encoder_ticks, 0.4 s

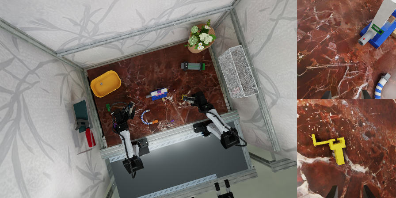R joints 9 71 32 -22 -3 -56, 272 -251 57, 46 14 -88, 83 -43 36, 31. L joints 6 76 46 -27 38 36, 318 236 142, 49 -56 -67, -69 -72 10, 35. Camera 285 116 1378, 5 -1 -100, -27 -96 0
2154,2855,2408,1796,2010,1408,31,2117,2913,2567,1737,2476,2459,35

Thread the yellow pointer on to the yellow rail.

1983,2974,2466,1746,1699,1224,32,2117,2913,2567,1737,2476,2459,36
